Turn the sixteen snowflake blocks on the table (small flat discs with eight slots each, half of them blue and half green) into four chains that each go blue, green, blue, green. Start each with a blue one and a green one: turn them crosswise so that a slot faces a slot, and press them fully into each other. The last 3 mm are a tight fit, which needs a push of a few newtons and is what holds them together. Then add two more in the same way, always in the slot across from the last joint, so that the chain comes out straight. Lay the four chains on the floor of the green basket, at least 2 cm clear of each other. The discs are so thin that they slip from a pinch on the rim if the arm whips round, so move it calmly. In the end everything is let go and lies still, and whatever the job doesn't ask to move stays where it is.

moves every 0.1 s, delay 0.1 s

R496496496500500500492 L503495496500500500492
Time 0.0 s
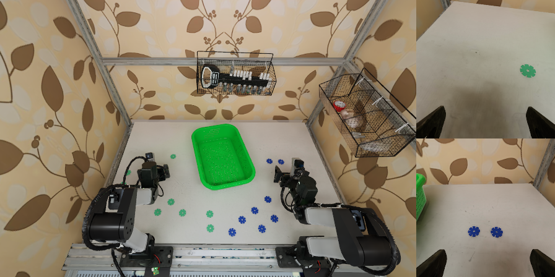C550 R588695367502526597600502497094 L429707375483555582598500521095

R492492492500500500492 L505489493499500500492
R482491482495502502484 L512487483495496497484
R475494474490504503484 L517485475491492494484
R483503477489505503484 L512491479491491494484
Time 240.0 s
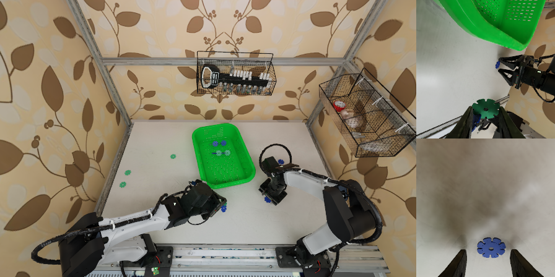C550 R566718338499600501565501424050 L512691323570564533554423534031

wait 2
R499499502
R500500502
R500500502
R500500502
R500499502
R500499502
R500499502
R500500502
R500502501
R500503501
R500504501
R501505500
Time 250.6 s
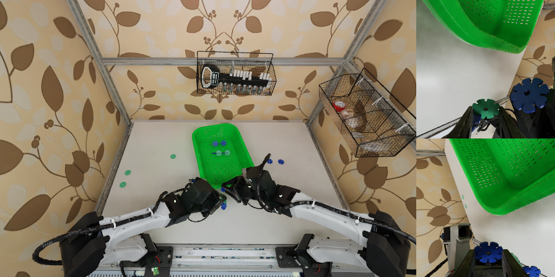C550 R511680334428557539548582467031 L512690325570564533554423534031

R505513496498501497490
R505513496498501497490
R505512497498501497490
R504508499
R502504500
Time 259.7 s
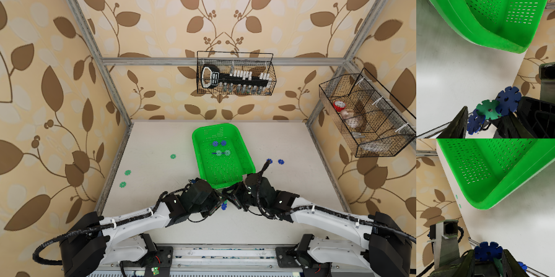C550 R512685330430560538549579464031 L512691325569565532555424534043

R499497504 L502497499
R499498503 L502498498
R499499502 L502498497
L500497494
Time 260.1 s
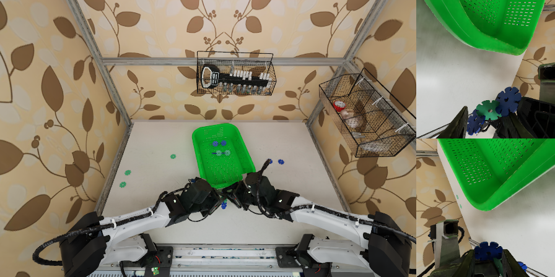C550 R512685331430560538549580464031 L512690326569564534554423534043

L498495492
L492492488500502499508
L488489484499502499508
R502502502 L479488490498502500505
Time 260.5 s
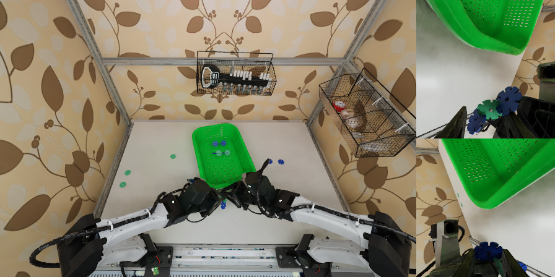C550 R512684330428559537549580465031 L510689325569563535554423534047

R503503503 L472490497497502501500
R504503503501503498490 L468497508493499504500
R504503504501504499490 L469503511488499507500
R505497511504506501490 L474515503482502511500
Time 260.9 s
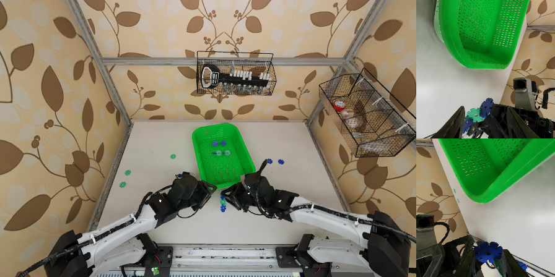C550 R511685328428561532551578465031 L500682333566559546548419535050

R504495516505506501490 L476522500478503512500
R502493519505506502490 L476527498475503512500
R500492519505504503490 L477527497474503511500
R500495517504504503490 L478526497474502510500
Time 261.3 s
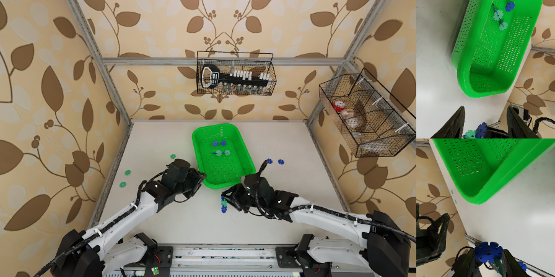C550 R512687328430563533552577464031 L489682347553569549550428548050

R499497514504503503490 L480526496474502509500
R497498510504502503490 L481526496474501508500
R498500501504502503490 L482527496473501508500
R498500494504502502490 L483527497473500507500
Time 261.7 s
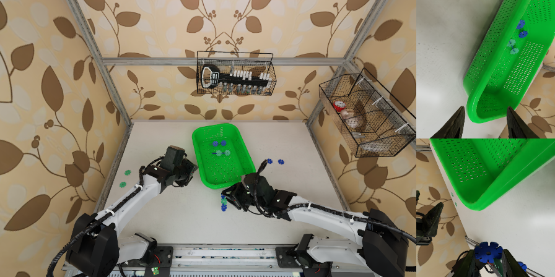C550 R512689330430563534551578464031 L480685357543578546551437559050

R499498490504503503490 L484526496473499506500
R497491490504503504490 L483527496473498506500
R498487494504505505490 L483528496473497506500
R498487497504505505490 L483528496473496506500
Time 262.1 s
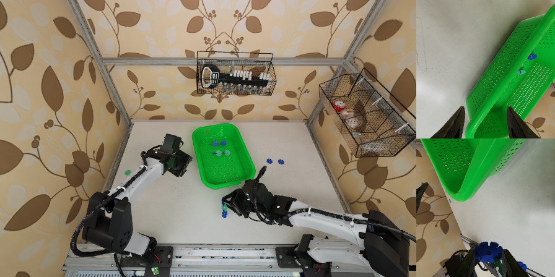C550 R512692324430564533554577464031 L472688368533585540549448570050

R499490501504505504490 L483529496473495507500
R500490505503505504490 L483529496473495506500
R499489508504505504490 L484529495473494506500
R499488508504505504490 L484530494472493506500
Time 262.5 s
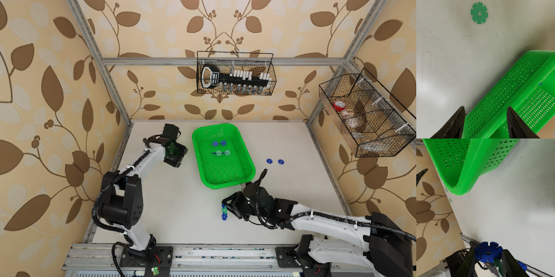C550 R512692322430564533553577464031 L464693379521591535545459580050

R499488507504504504490 L485531492471493506500
R499488507503504504490 L487532491471492505500
R499490506503503504490 L487533490470491505500
R499494505502502503490 L487534489470490505500
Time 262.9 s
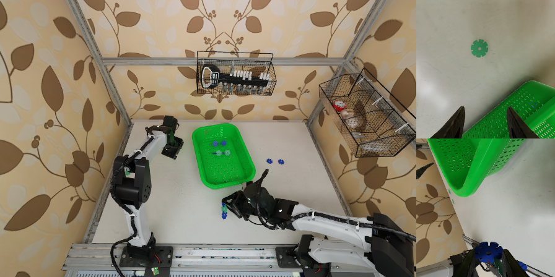C550 R512690323430562536551578464031 L456698391510596528539471587050

R499497503 L488534488470490504500
L490535483472492503500
L494533478473494501500
L499530473474496500500
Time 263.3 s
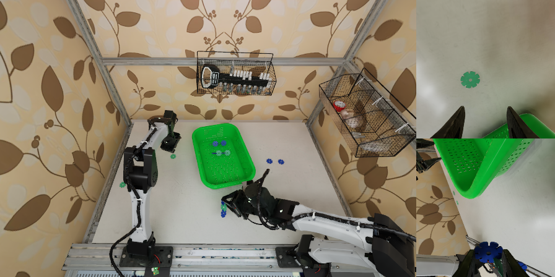C550 R512689324429560538549580465031 L449705403501598521531480593050

L503526471476497498500
L506523468477498497500
L508522465478499497500
L510522465479500496500
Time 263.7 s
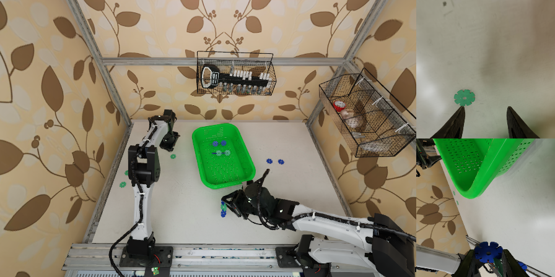C550 R512689324429560538549580465031 L446709407497599517528485595050

L511522464480500496500
L512522465480500495500
L512521466480500495500
L512521467481501495500
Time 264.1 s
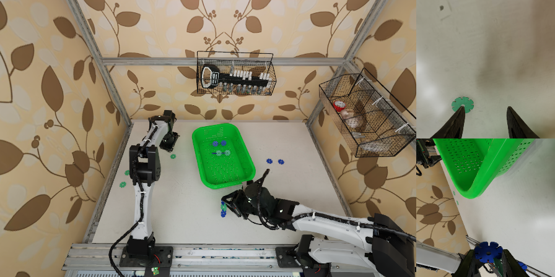C550 R512689324429560538549580465031 L445712408497599515527486595050

L513520465481501495500
L514518463480501495500
L515517463481501495500
L515516462481501495500
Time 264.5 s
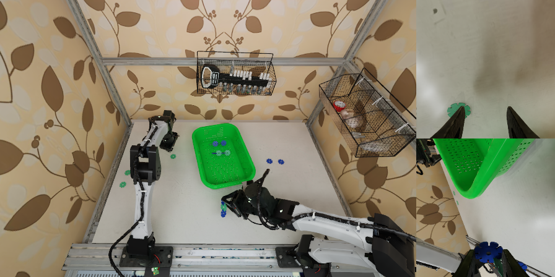C550 R512689324429560538549580465031 L444713410496599515527486595050

L515515460481501495500
L515515460481501495500
L515515460481501495500
L515515461481501495500
L512514463482501496500
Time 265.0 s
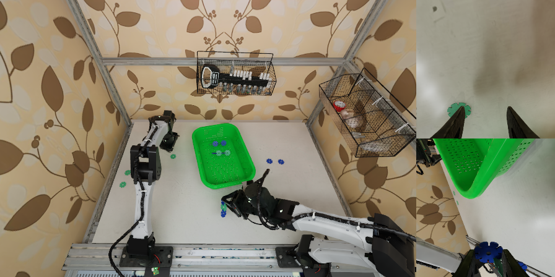C550 R512689324429560538549580465031 L444714409497599513527488596050

L509511468484501497500
L506506474488500498500
L503501480491500499500
L499499486494500500500
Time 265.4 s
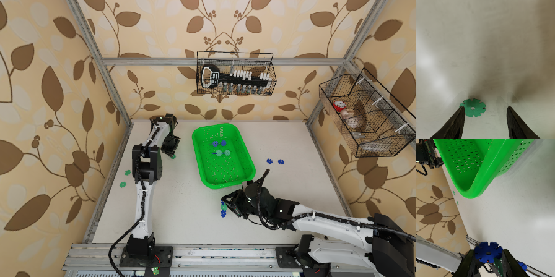C550 R512689324429560538549580465031 L447717403501600503527497596050

L498498491496500501500
L498498496
L498498499
L499498502
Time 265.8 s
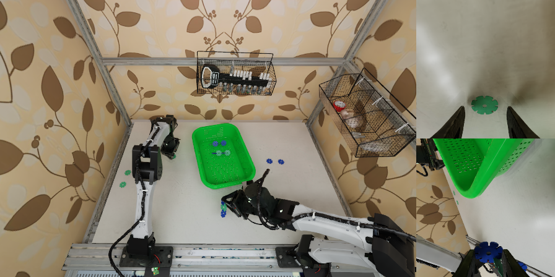C550 R512689324429560538549580465031 L447717400501600498527502596050

L499498503
L499498504
L499498504
L499498504
L499499503
hold
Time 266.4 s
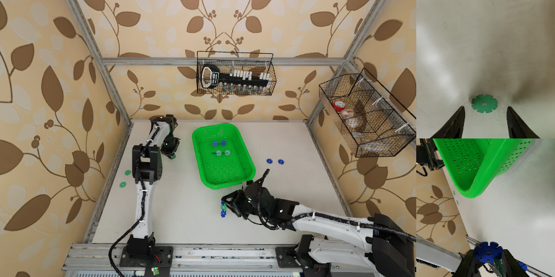C550 R512689324429560538549580465031 L447717400501600498527502596050

hold
hold
hold
hold
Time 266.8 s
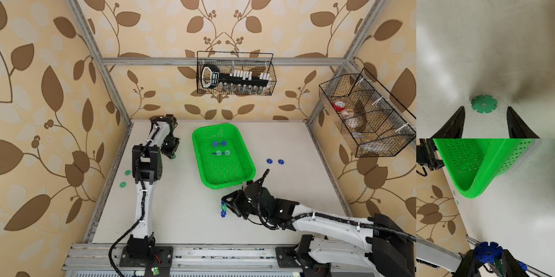C550 R512689324429560538549580465031 L447717400501600498527502596050

L500503499
L501505498501501500500
L501506497
L501505496
L501499500
L501500500
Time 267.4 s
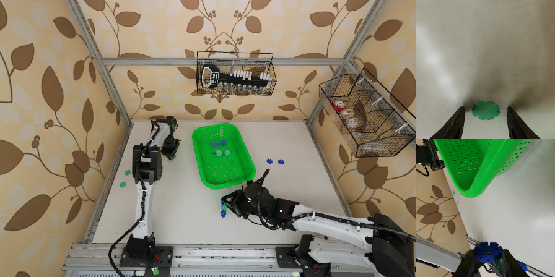C550 R512689324429560538549580465031 L447719400500600498527502596050

L501501499
L501502498
L501503498
L501504498
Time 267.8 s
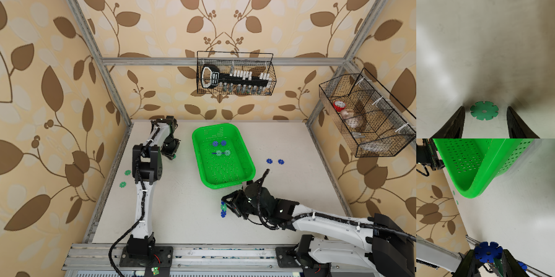C550 R512689324429560538549580465031 L447719400500600499527501596050

L501504498
L501504498
L501504498
L501504498
L501504498
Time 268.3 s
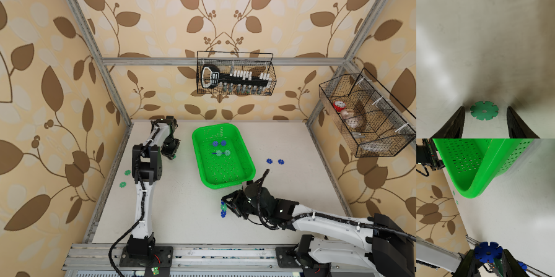C550 R512689324429560538549580465031 L447719400500600499527501596050

L501504498
L501504498
L501504498
L501504498
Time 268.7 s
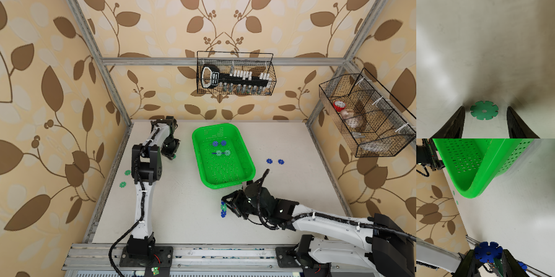C550 R512689324429560538549580465031 L447719400500600500527500596050

L501504498
L501504498
L501504498
L501504498
L501504498
L501504498
L501504498
L501504498
L501504498
L501504498
L501504498498501500492
L501504498498501500492
L501504499499501499484
L501504500499501499484
L501504501500500499484
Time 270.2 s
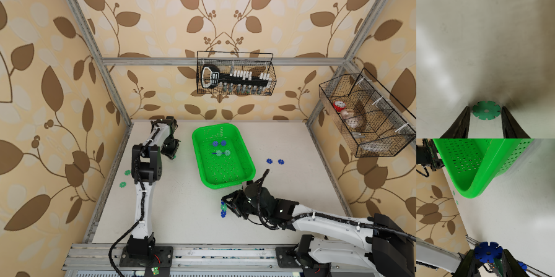C550 R512689324429560538549580465031 L447719399500600499528501596035

L501504501500500499488
L501503501500500499492
L501503501500500499492
L501503501500500499492
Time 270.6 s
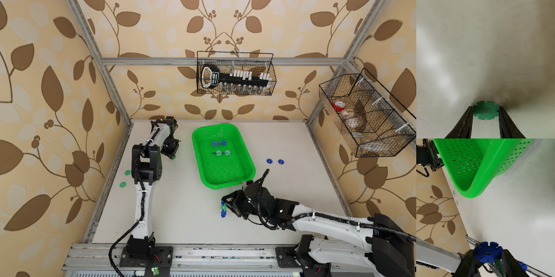C550 R512689324429560538549580465031 L447719399500600499528501596031

L501503501
L501500500
L501497500
L500494500
L500491501
L501483497
L501476492
L505465483503503497490
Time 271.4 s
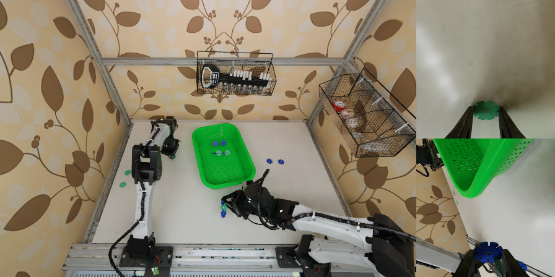C550 R512689324429560538549580465031 L447719399500600499528501596031

L509455473505505495490
L508455476505505496490
L513446483511507494490
L516443486516509492490
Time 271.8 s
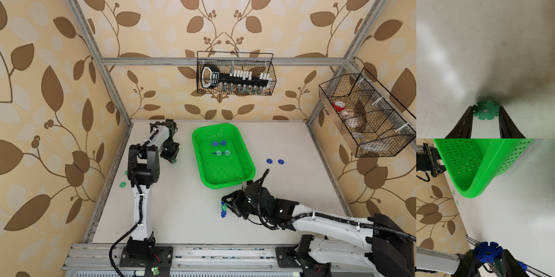C550 R512689324429560538549580465031 L449716391504600497532502595031

L516445479515509491490
L520444480517510490490
L524445482518511489490
L524451481516511490490
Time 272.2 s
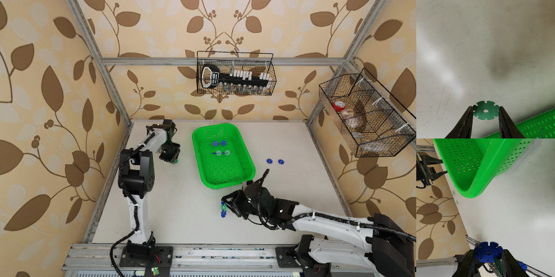C550 R512689324429560538549580465031 L453707383511599506540490591031

L527453480516511489490
L529454480517511488490
L527457479516510489490
L530456479517511488490
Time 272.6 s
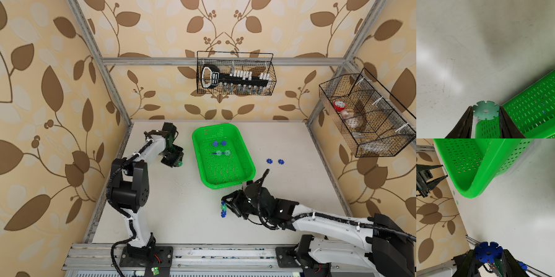C550 R512689324429560538549580465031 L461700375522597513548478585031

L532457480518511488490
L531460480517510488490
L533461480517510488490
L534462480517510487490
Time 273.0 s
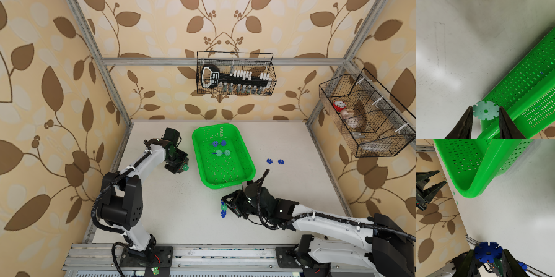C550 R512689324429560538549580465031 L470695366533592520554465576031

L533464482517510488490
L534464481517510487490
L536464482517509486490
L534465483516508486490
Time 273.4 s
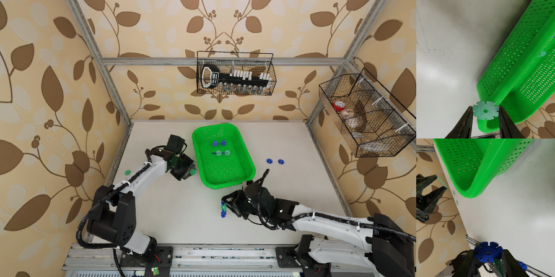C550 R512689324429560538549580465031 L480691358543587524559452565031

L536465483517508486490
L538466484518509485490
L536467485517508485490
L537467485517508485490
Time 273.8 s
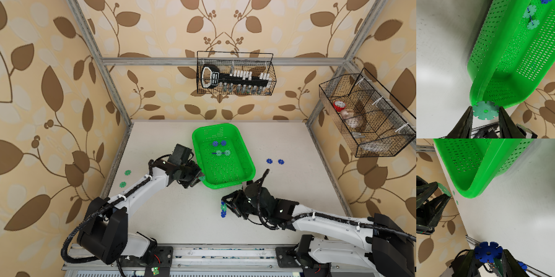C550 R512689324429560538549580465031 L491690350554580527561441554031

L539466486517508484490
L537467487517507485490
L534468490515504486490
L529469494513501488490
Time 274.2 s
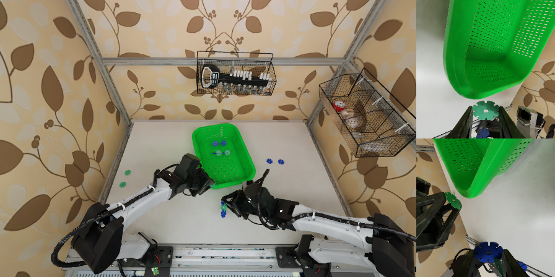C550 R512689324429560538549580465031 L502689342563573526561432542031

L525470497511498490490
L517470502510497491490
L513473503509496492490
L510476503508496493490
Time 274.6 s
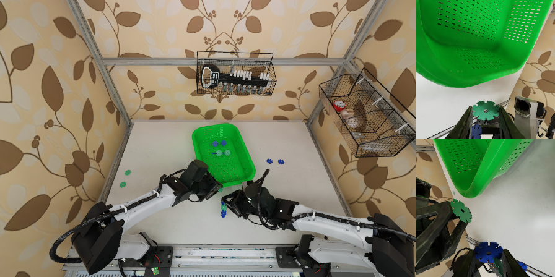C550 R512689324429560538549580465031 L510689338567569527559428537031

L509478502507496494490
L509479502507496494490
L506478505507496494490
R500499502 L504480504506497494490
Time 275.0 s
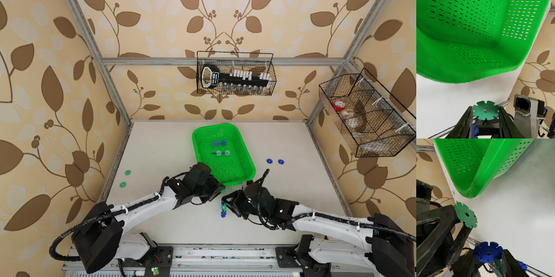C550 R512689324429560538549580465031 L512689336567568528558427536031

R500498504 L502480503506497494490
R500496505 L502481501506497494490
R499495506 L502480500506497494490
R498493505 L502476503506497494490
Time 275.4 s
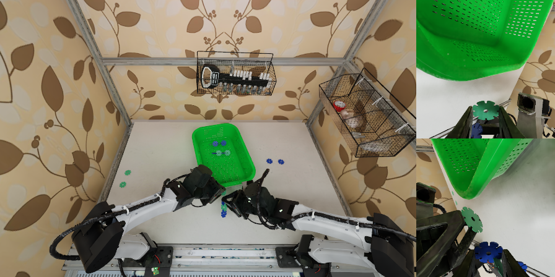C550 R512690324430561538549579464031 L512691334567569528559428537031

R497492504 L502473506507497493490
R497492503 L503471507507498493490
R498493503 L503471507507498493490
R498493503 L503472507507498493490
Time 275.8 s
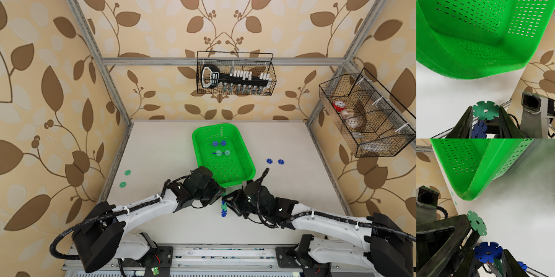C550 R512690324430561537550579464031 L512692334567569528559429537031

R498493503 L503472507507498493490
R498493503 L503474506507498493490
R498495502 L502480505505499495490
R499498501 L502489504503499497490
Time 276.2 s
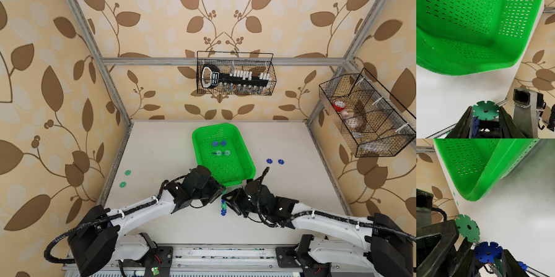C550 R512688325430560538549580465031 L512687335569565532555424535031

L501496503
L501497502
L501498502
L501498501
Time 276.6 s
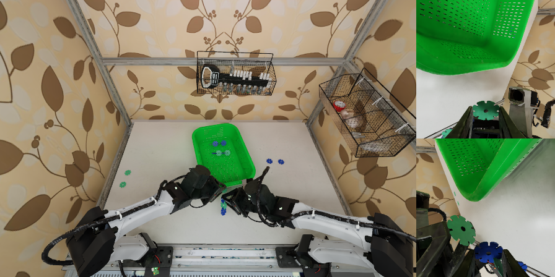C550 R512688325429560538549580465031 L513685335570563533554423534031

L501498501
L501498501
hold
hold
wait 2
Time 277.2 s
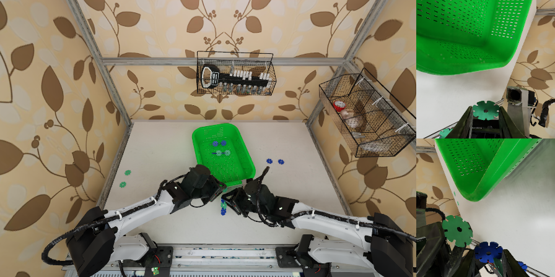C550 R512688325430560538549580465031 L513684336570563533553422533031

hold
R500499501500501499490
R499498502
R499498502
R500499502
hold
R501500502
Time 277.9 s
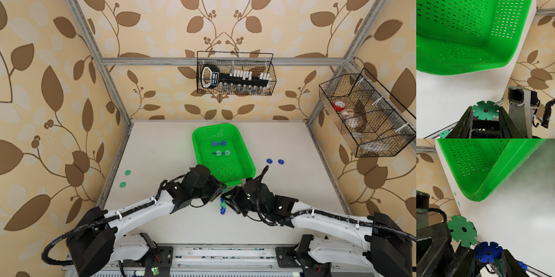C550 R511687326430560538549580465031 L513684336570563533553422533031

hold
hold
hold
hold
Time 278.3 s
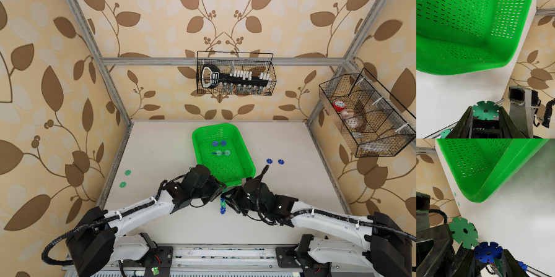C550 R511687326430561538550579465031 L513684336570563533553422533031

hold
R501499503501501499490
R501498505
R501497506
R501498505
R501499503
R501500502
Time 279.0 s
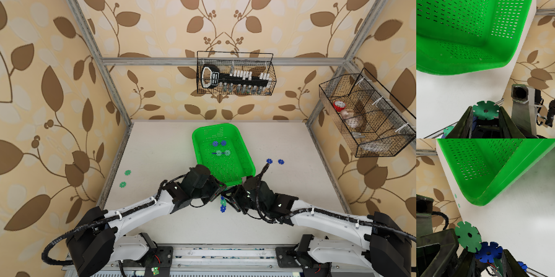C550 R512686328431560539550579465031 L513684336570563533553422533031

R501500502
R501500502
hold
R501500501
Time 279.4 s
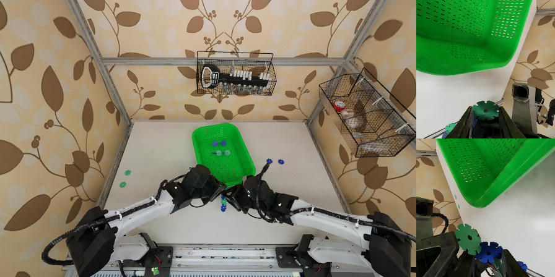C550 R512686329431561539550579465031 L513684336570563533553422533031

R501500502
R501500502
R501499502
R500499502
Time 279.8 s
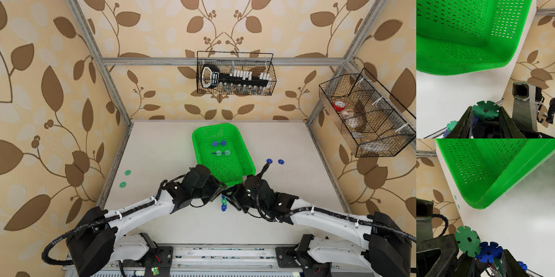C550 R512686329431561539550579465031 L513684336570563533553422533031

hold
hold
hold
hold
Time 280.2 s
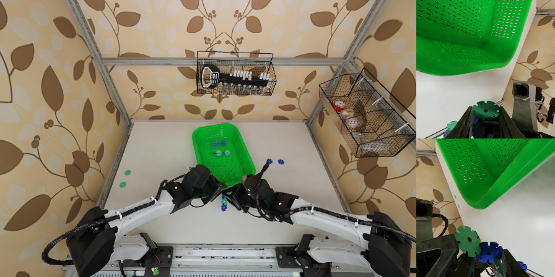C550 R512686329431561539550579465031 L513684336570563534553422533031

R500497503
R500495504
R500493506
R500493508502501500490
R499492508 L500502499
R499491509503501501490 L499502498
